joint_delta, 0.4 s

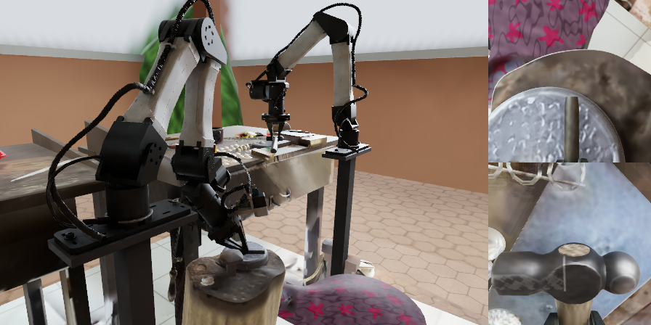R joints 9 96 55 -50 -1 65, 266 -354 208, -1 1 -100, -83 -56 0, 20. L joints -69 134 33 24 34 65, 8 120 35, -46 -38 -80, -66 75 2, 9. Camera -448 643 407, 64 -73 -23, -75 -66 0

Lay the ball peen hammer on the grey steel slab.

R503503501502507503523 L500501500502499500513
